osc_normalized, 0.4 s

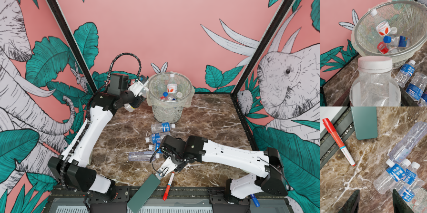R 119 2 167, 11 28 -95, 69 66 28, 45. L 393 156 356, 71 -38 -59, -62 -73 -28, 57. Camera -118 50 884, 64 0 -77, 1 -100 1

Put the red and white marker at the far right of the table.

[-0.296, 0.063, -0.296, -0.242, 0.043, 0.447, 0.02, 0.002, 0.002, 0.007, 0.000, 0.000, 0.000, 0.15]
